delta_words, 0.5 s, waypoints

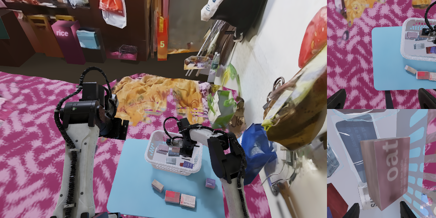R 155 886 494, 3 99 13, 25 -13 96, 52. L -170 531 376, 6 90 44, 99 -1 -12, 94. Camera 934, 2 73 68, 100 -3 0

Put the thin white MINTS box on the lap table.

R right 4 down 27 near 12 tipnear 3 tipright 1 close 1 L right 0 open 1
